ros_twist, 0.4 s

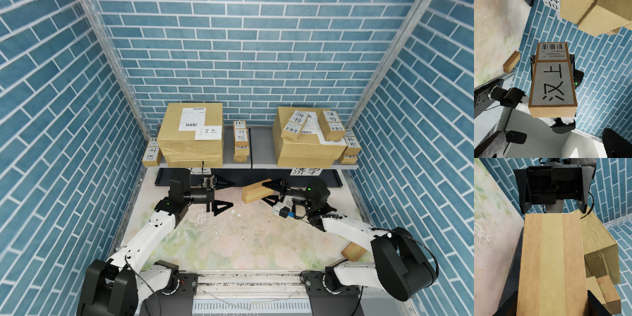R 269 -46 240, 21 98 -2, 40 -7 91, 56. L 240 79 263, 11 -99 -13, 40 -8 91, 87. Camera -103 70 881, 64 -2 -77, -1 -100 2

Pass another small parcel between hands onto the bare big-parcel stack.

right_twist: {linear: {x: 0.000, y: 0.000, z: 0.001}, angular: {x: 0.00, y: 0.00, z: 0.00}}
right_gripper: {position: 0.015}
left_twist: {linear: {x: 0.000, y: 0.000, z: 0.000}, angular: {x: 0.00, y: 0.00, z: 0.00}}
left_gripper: {position: 0.088}
